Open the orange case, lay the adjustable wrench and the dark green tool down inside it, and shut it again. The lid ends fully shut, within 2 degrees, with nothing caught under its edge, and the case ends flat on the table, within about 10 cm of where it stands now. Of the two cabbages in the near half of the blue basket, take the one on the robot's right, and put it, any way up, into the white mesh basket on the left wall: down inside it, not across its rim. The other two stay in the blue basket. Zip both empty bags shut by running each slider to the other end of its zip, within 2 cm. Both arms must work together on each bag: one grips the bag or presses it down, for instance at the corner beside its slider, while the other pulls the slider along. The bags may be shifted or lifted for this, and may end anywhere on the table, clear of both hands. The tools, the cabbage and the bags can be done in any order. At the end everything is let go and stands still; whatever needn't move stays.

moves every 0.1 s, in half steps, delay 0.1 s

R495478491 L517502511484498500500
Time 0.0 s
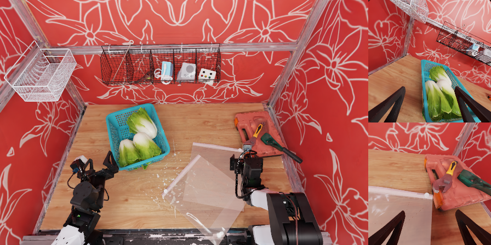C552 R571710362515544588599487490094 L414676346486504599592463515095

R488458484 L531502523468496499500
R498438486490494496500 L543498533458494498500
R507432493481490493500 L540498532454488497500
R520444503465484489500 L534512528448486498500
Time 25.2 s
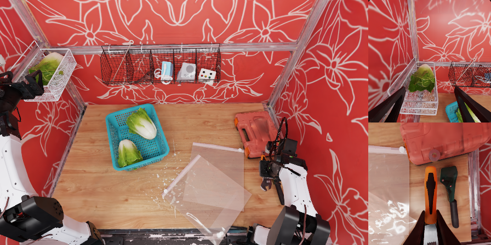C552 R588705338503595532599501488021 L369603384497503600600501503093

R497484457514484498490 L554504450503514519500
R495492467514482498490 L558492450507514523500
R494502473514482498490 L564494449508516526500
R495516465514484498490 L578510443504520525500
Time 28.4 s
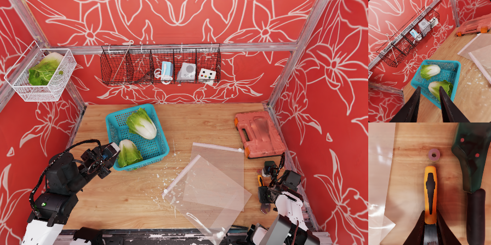C552 R588725323499592539600501500021 L439652340544533584563556446033

L530532476498504516500
L525532480500500516487
L530532478500502516487
L547542469499508518494
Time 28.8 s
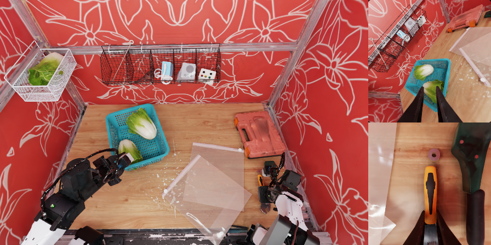C552 R588725323499592539600501500021 L448660336546539579553560440021

L527528480502502512500
L527528484502500512492
L533530485500500512492
L550536477500504514495
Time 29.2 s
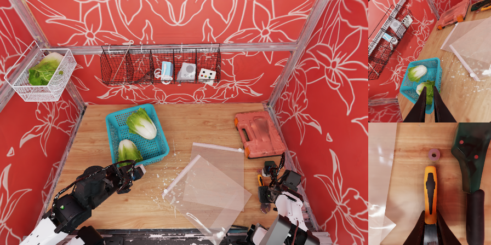C552 R588725323499592539600501500021 L455668330548546575542563435012

L534524487501500508500
L530522490501498506500
L536522489501498504500
L552530480501502504500
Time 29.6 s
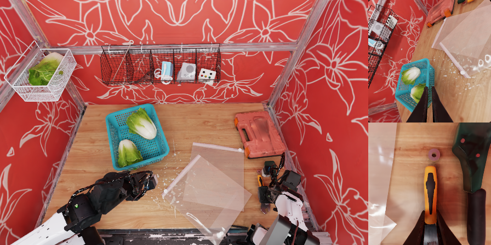C552 R588725323499592539600501500021 L463676326548553570530565430008

L540522488
L536522491502498502492
L542522488502498502492
L556524480502502500500
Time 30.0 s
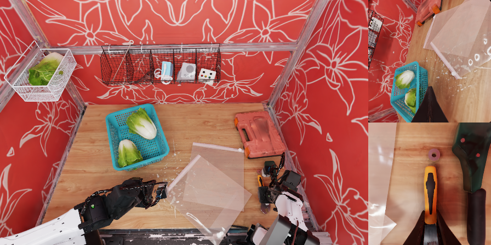C552 R588725323499592538600501500021 L471684322547558566520566428000

L543518486500500498500
L540520490500498498500
L547520487500500498500
L560532477500504502500
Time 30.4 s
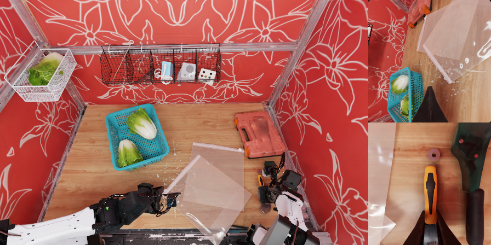C552 R588725323499592539600501500021 L478691318546562563512566426000

L547520485
L546516489501500496500
L552516488499498496500
L562528481498502498500
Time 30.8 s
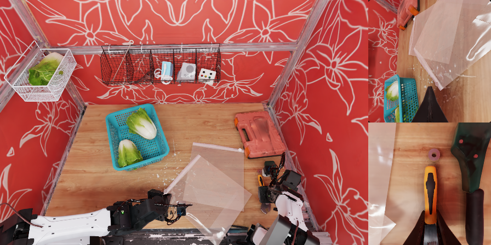C552 R588725323499592539600501500021 L485700313545566560504566425000

L557532486
L549522497502498490500
L544512505502496486500
L534506505502494486500
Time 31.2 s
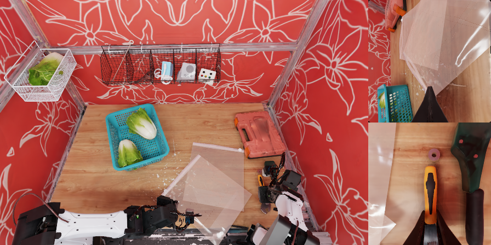C552 R588725323499592539600501500021 L491709310543570557497565424000

L524506504502494488500
L517506505502494488500
L511510506502494490500
L509512505501494492500
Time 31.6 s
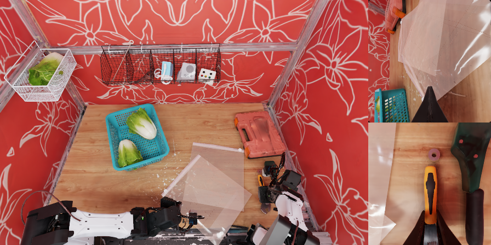C552 R588725323499592539600501500021 L494713310545568558498565424000

L511508506501494492500
L511506506499494492500
L511506506499494492500
L510506504499494492500
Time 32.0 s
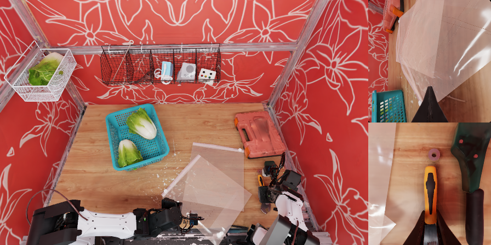C552 R588725323499592539600501500021 L495716310545568558499565424000

L508502503501496494500
L506498503501496494500
L505494505501496494500
L503494505501496494500
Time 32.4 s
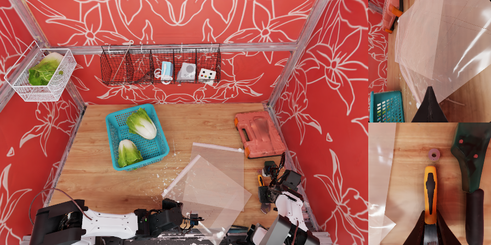C552 R588725323499592539600501500021 L495717310545568558499565424000

L503494505501496496500
L501494504501496496500
L503494505
L504496503
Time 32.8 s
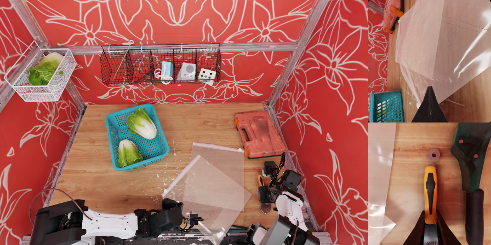C552 R588725323499592539600501500021 L496717310546567558500565424000

L502496502
L502496500
hold
hold
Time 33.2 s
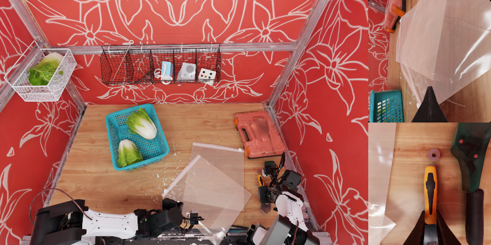C552 R588725323499592539600501500021 L496716311546567559502565424000

hold
hold
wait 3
R500500500500500500521
R500500500500500500521
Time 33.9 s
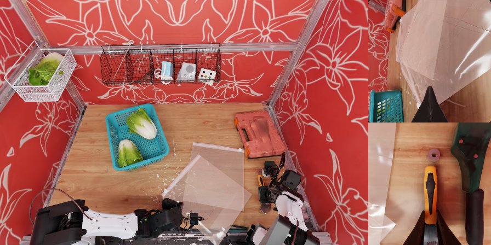C552 R588725323499592539600501500022 L496716310546567559502565424000

R500500500500500500518
R495508495
R491512491495500503500
R493512491495500503500
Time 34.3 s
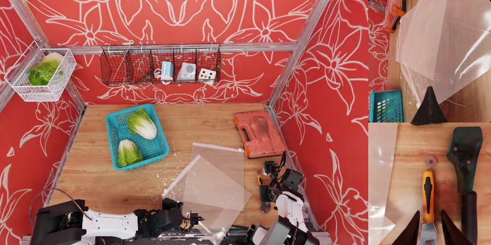C552 R589723324501591541600499500040 L496716310546567559502565424000

R489482490495500503500
R485452490495500503500
R485422492
R488436496
R475444492495496507500
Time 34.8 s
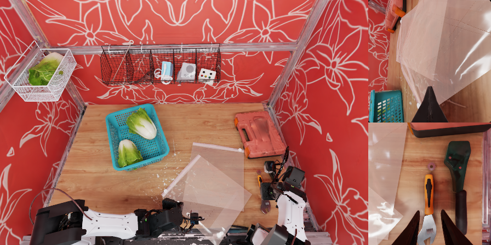C552 R589715325502590543600498500040 L496716310546566559502565424000

R460452486490492511500
R455442491492490511500
R441448505500478512500
R425468511502468514500
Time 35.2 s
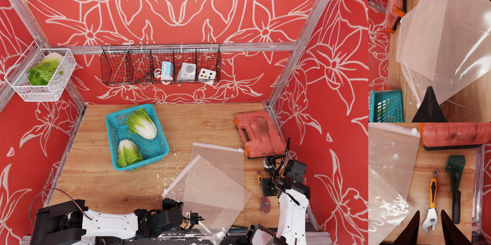C552 R585706326498591542600499506040 L496716310546566559502565424000

R413486515501458518500
R410488520503454519500
R413484529507452517500
R412482531509452518500
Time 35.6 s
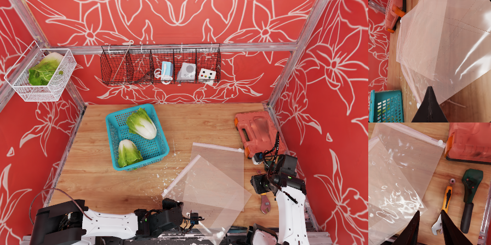C552 R573703329484589542596505526040 L496716310546567559502565424000

R414480533511450518500 L500514500
R415478538513450518500 L500528500
R415476540514450516500 L500538500
R413476537516448517500 L498548500
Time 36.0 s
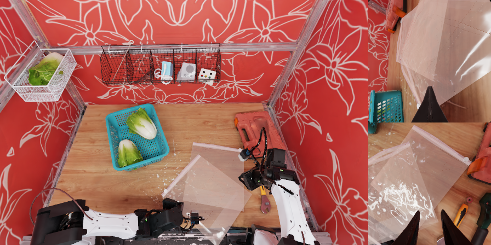C552 R561702334467586539586511549040 L496717311546566559503566424000

R410476533516448517500 L494548499
R407480528515448519500 L494544499
R402484519513450518500 L494540499
R399488513513452518500 L494542499
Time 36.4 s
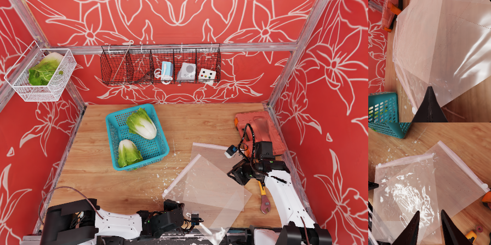C552 R548700338452582533570512570040 L497722311546566559503565424000

R424488508512464516500 L492536499
R425490503512466514500 L492526499
R419494498510466514500 L488522496
R418496493508466513500 L486524496
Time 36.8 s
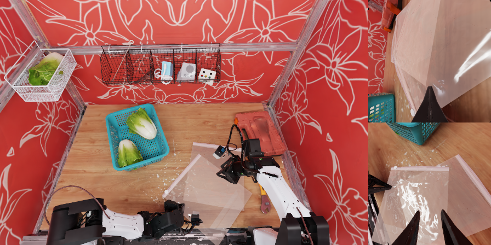C552 R536699339442577526554512583040 L497724311547565559504566425000

R417502489508468515500 L486524496
R415506487508468513500 L486524496
R412508482508468513500 L486522496497500506500
R411516476504468513495 L486520496497500508500
